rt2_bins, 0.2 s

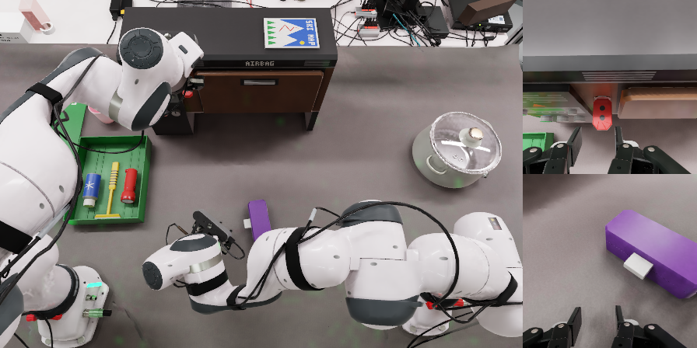R 176 86 30, 48 -39 -79, -64 -77 0, 41. L 500 179 345, 47 1 -88, 1 -100 -1, 40. Camera -57 0 1049, 39 -4 -92, -3 -100 3

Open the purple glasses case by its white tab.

0 130 119 124 127 128 129 232 128 128 128 128 128 128 139
